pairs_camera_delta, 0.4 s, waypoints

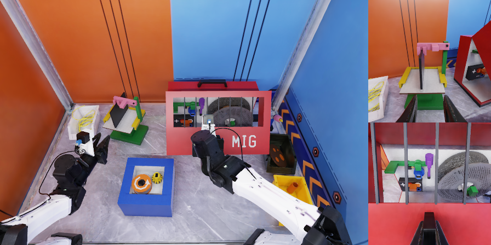R 77 47 777, 0 -43 90, 100 -2 -1, 14. L -302 56 806, 28 -73 62, 96 22 -17, 35. Camera 873, 0 -65 -76

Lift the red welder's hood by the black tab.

R: position x=+2 y=-68 z=-64 rotation rx=+5.9 ry=-1.3 rz=+0.7 grip=-4 | L: position x=+0 y=+4 z=-2 rotation rx=+0.1 ry=+0.1 rz=-0.4 grip=+1
